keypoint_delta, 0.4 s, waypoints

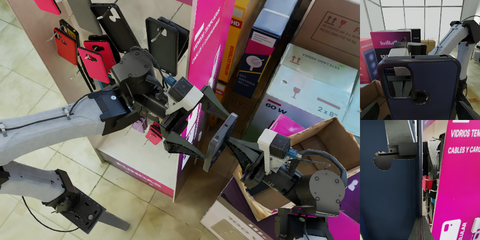R 105 524 205, -80 -6 60, 60 3 80, 2. L 64 468 194, 81 -2 -59, -59 2 -81, 91. Camera 809, 0 90 44, 100 0 0

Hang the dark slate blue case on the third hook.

R500500500503500503497499496 L511508492491498495501506499
